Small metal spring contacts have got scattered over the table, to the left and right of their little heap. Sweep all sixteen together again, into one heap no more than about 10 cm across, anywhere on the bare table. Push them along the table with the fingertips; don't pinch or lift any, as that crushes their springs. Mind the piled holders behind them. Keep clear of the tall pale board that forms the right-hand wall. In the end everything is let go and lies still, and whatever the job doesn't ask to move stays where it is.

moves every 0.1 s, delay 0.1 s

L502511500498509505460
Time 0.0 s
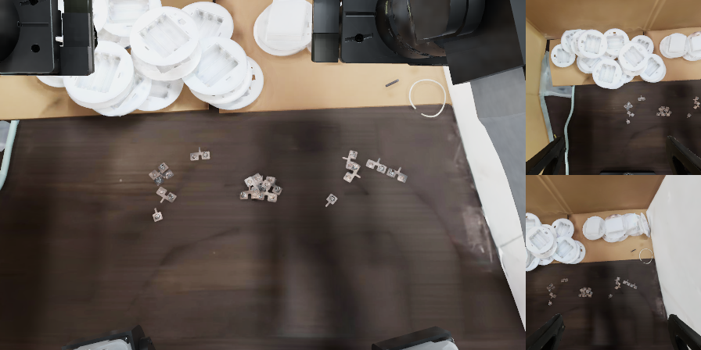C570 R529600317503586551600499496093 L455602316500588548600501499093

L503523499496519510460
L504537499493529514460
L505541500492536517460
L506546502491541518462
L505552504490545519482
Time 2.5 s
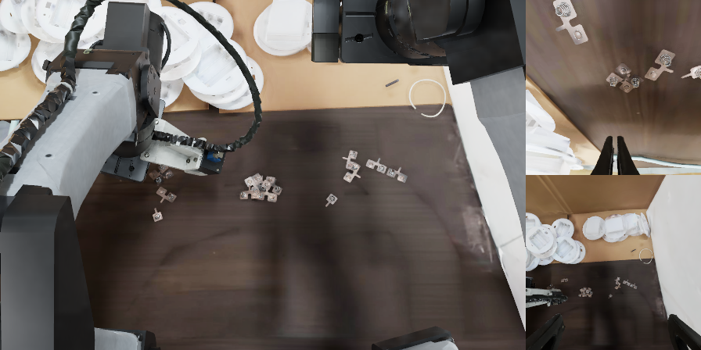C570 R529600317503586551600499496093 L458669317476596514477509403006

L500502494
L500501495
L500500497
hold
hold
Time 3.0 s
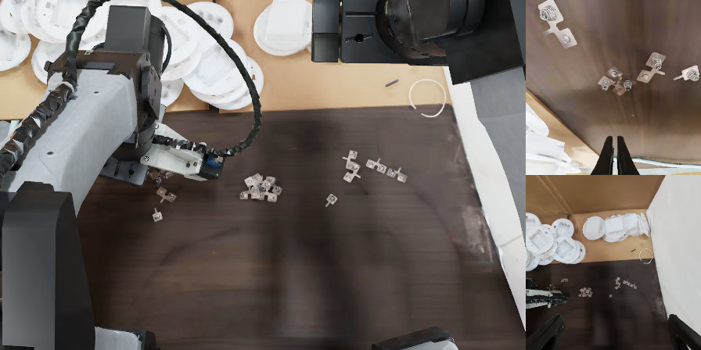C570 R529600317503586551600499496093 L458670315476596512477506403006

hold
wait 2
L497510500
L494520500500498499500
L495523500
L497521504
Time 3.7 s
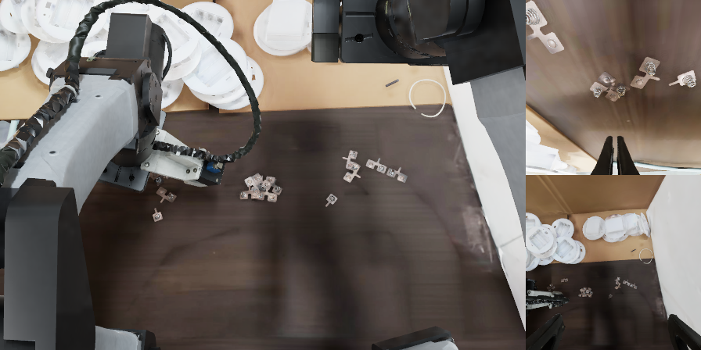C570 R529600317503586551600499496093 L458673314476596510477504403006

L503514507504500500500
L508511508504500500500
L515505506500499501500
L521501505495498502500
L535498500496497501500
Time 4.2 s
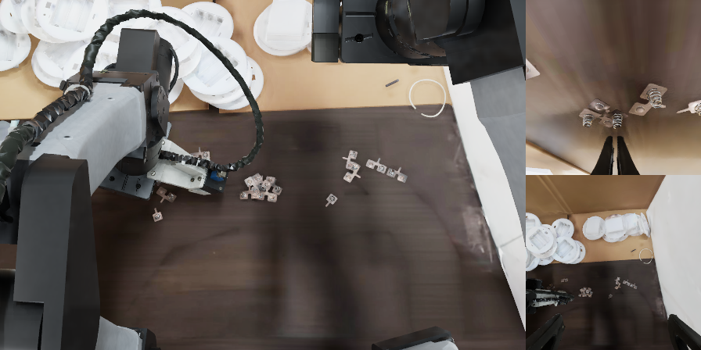C570 R529600317503586551600499496093 L459678314475596509476503403006

L545498494498497500500
L553499486499493499500
L555499485498489498500
L555499489499481498500
L555499491499475498500
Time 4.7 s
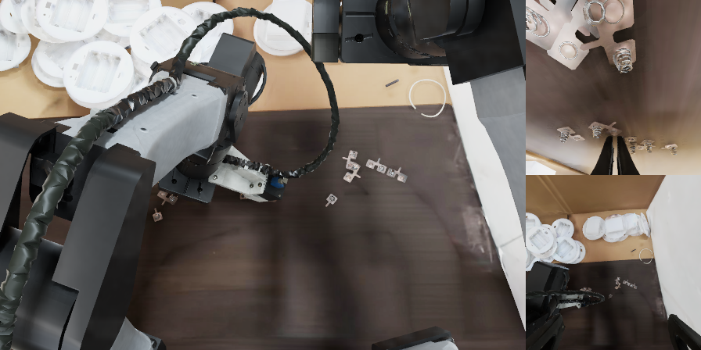C570 R529600317503586551600499496093 L479678311474596506475499403006

L543499493500476499500
L531499493499479499500
L516490495500484498500
L508481498501489498500
L478476490501489499500
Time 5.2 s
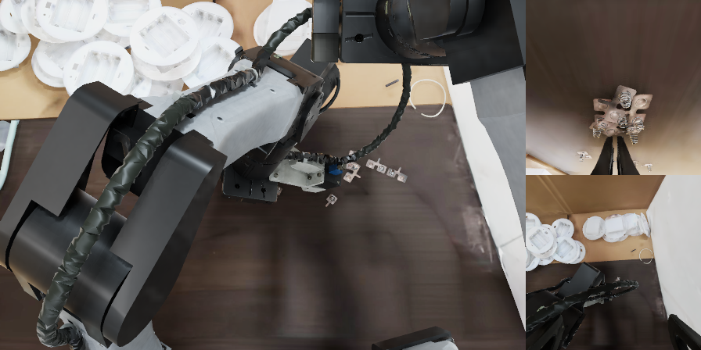C570 R529600317503586551600499496093 L493677309474597502493500400006

L450473480501489501500
L432479475501487500500
L429489474501488501500
L434501476500490501500
L436508477501492501500
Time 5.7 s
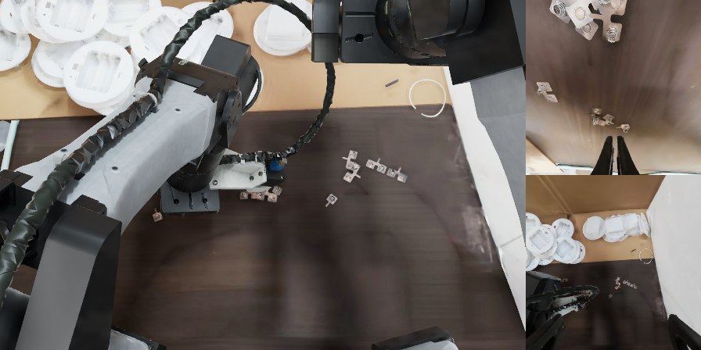C570 R529600317503586551600499496093 L473670301475597498512501401006

L458516487501496501500
L480521497501501501500
L502519507501505500500
L510516510502503499500
L518507512503499498500
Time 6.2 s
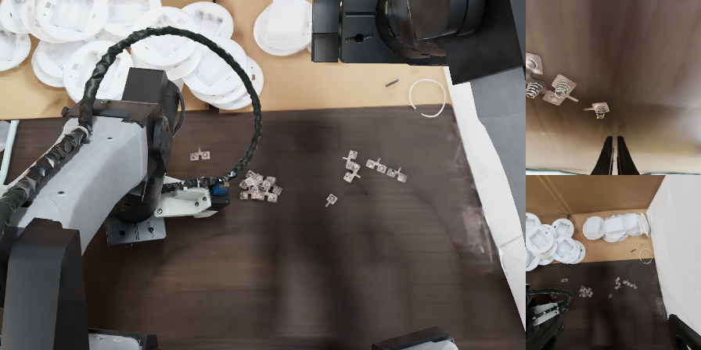C570 R529600317503586551600499496093 L459677294474596493519498402006

L524501511503495498500
L536499513502490498500
L548498516502486498500
L553498516501484498500
L553498514501483498500
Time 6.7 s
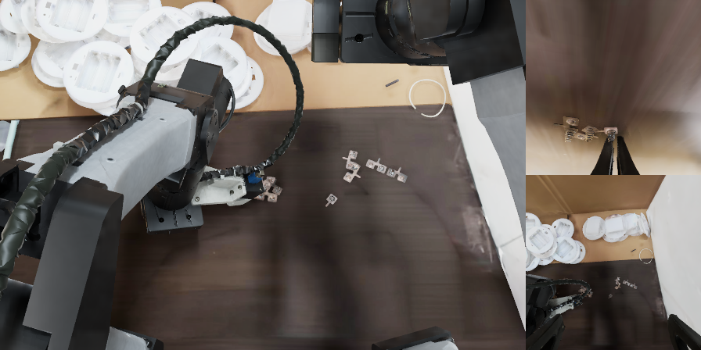C570 R529600317503586551600499496093 L471678299474596494520499402006

L552498513500487499500
L552499512499492499500
L541499508499496499500
L530499504499497499500
L516490502500497499500
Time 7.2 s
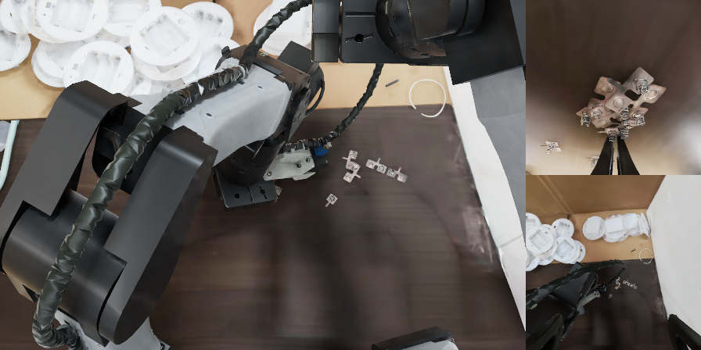C570 R529600317503586551600499496093 L491678306475597494525500403006

L510481502501497498500
L486476513504507499500
L465473524507516500500
L452477533509525501500
L446486537510530503500
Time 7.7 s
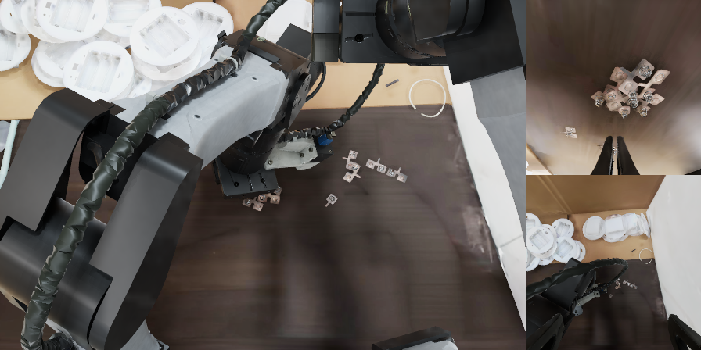C570 R529600317503586551600499496093 L488672309476597498520503402006

L453500537509533503500
L459508538509534503500
L477502530507526502500
L493493522505519502500
L503488516505512501500
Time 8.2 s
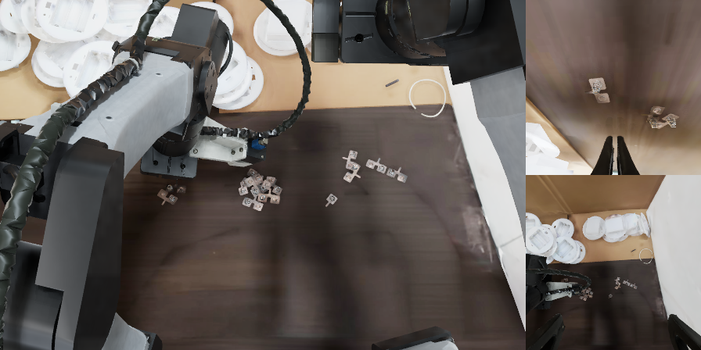C570 R529600317503586551600499496093 L470673318475596509490507401006

L505489513505507500500
L504489512505504499500
L504490512505503499500
L504490512505502499500
L504490512506501499500
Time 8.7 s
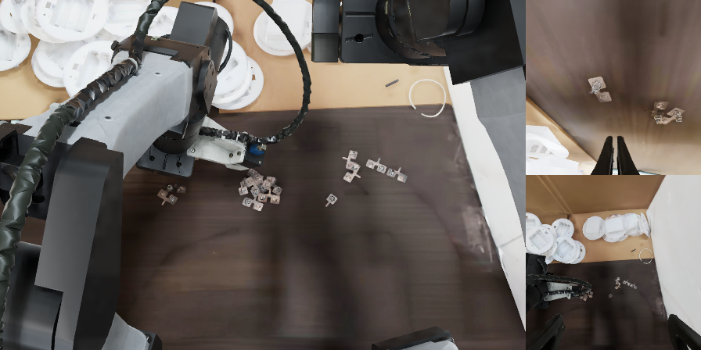C570 R529600317503586551600499496093 L470673319475596511483507402006

L503491510505501499500
L502494506504500499500
L501498503
hold
hold
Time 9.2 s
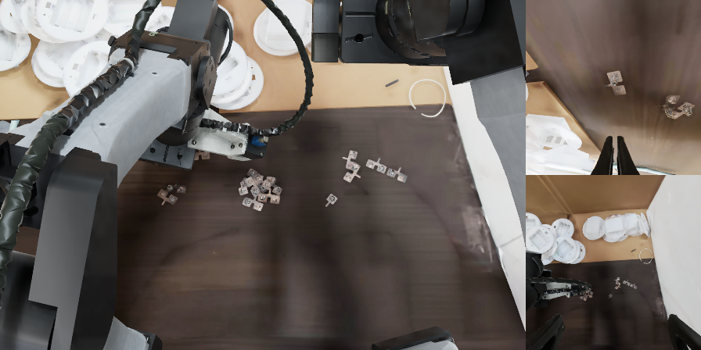C570 R529600317503586551600499496093 L471670321476596516482511402006

hold
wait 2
L501515495498495501500
L502529492497491501500
L501533491497491501500
L498533490496493501500
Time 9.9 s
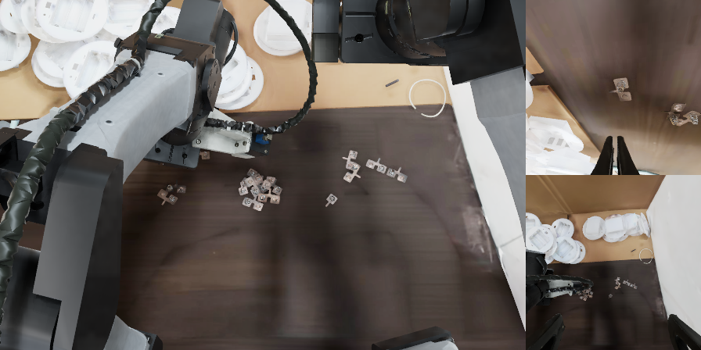C570 R529600317503586551600499496093 L472673322476596516485513402006

L500524493497496501500
L503518496499497501500
L512512495499505500500
L520507493499512498500
L533509486492519499500
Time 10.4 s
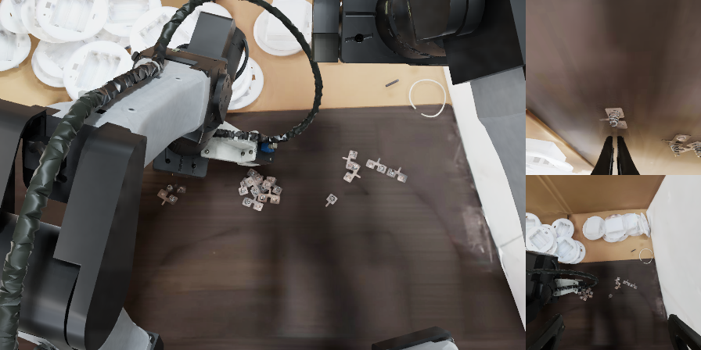C570 R529600317503586551600499496093 L473678321474595516485512402006

L545511481486523500500
L551511475484526502500
L549511471484526503500
L534509469488523502500
L522508471491520501500
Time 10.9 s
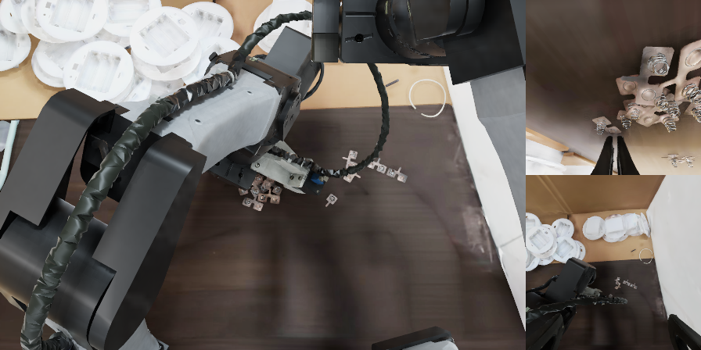C570 R529600317503586551600499496093 L492678318477596518455506411006

L509500480493512501500
L502493485493507500500
L472487483493499500500
L445482480493493501500
L427486480495489500500
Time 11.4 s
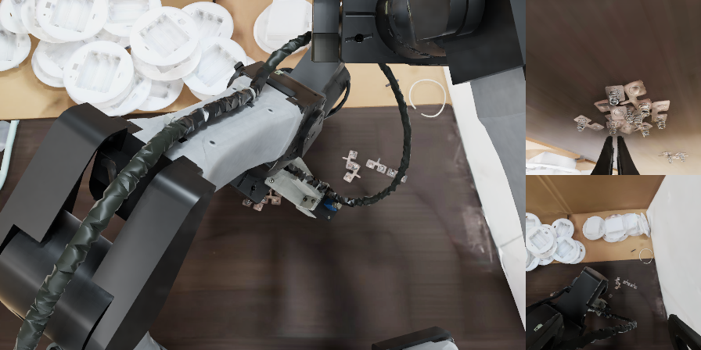C570 R529600317503586551600499496093 L494675314479596518445504417006

L423496480495489501500
L428509479494492501500
L432515480494493500500
L456523484494497499500
L481529489494502499500
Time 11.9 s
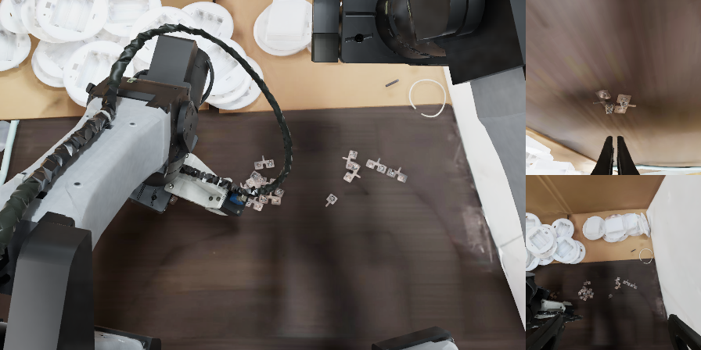C570 R529600317503586551600499496093 L463673308475596511464501407006

L504526493496507498500
L511524493496507498500
L516513491497497499500
L519507490498487500500
L532507485496478499500
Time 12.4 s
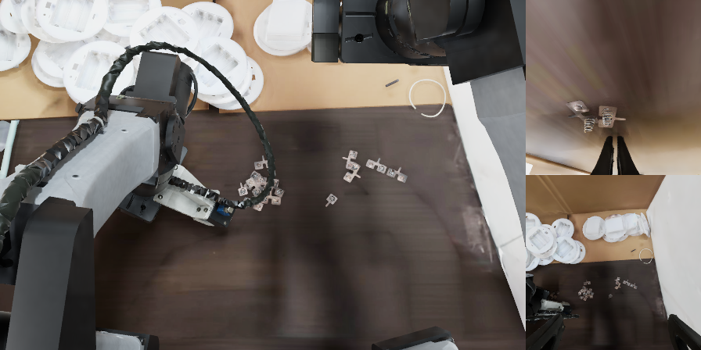C570 R529600317503586551600499496093 L463678307474596511461500408006

L543508480495471497500
L549508480495466497500
L550508479495462498500
L549508482494463499500
L549509485494464499500
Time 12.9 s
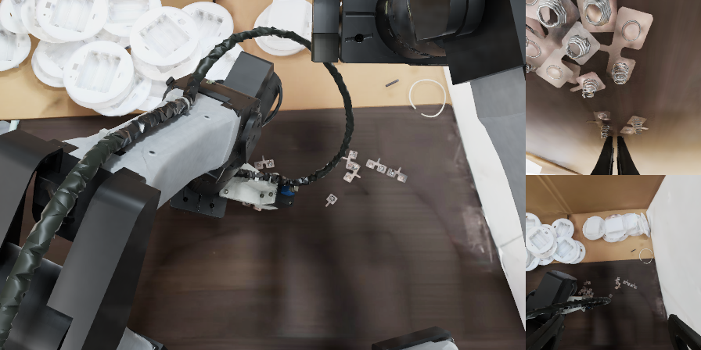C570 R529600317503586551600499496093 L481678307472596507486503401006

L538509486494471499500
L529509486494477498500
L516501487495485497500
L509492490496490497500
L479485494496503499500
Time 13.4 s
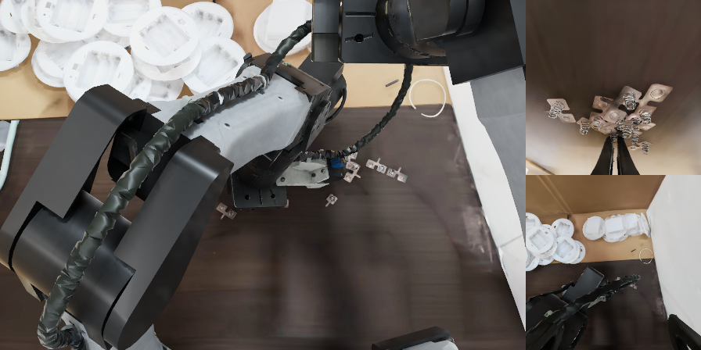C570 R529600317503586551600499496093 L494678307473596500512503401006

L451479499496514501500
L433482502496524502500
L427489503496530504500
L434498503495534504500
L441501505495535503500
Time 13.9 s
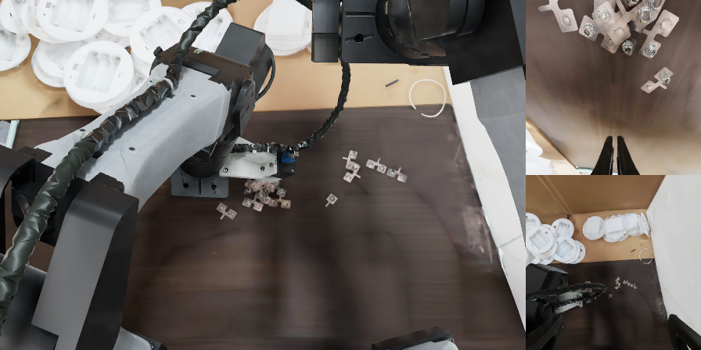C570 R529600317503586551600499496093 L476670308475597504497504400006

L463507506496527502500
L483513504497520502500
L497513500497513501500
L500511497497507500500
L500509495496504500500
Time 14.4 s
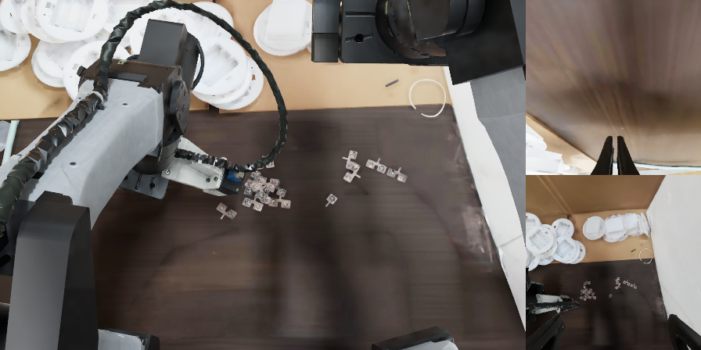C570 R529600317503586551600499496093 L464671311475596510474503403006

L499509494496502500500
L499509492495502501500
L499509492495501501500
L499508492496501500500
L499505494497500500500
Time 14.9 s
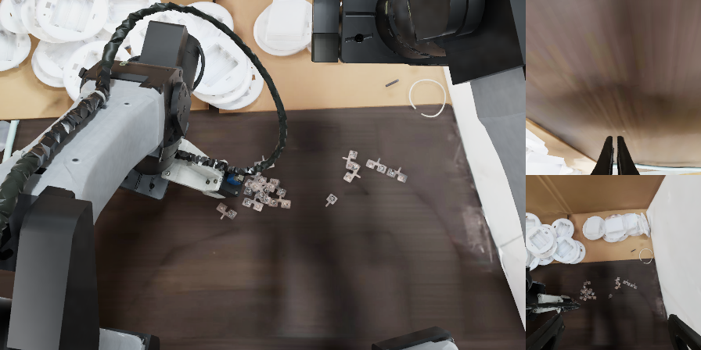C570 R529600317503586551600499496093 L464672311474596509472502404006

L500502497
hold
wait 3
L516493487500495500500
L533486475501491499500
L545493463499487499500
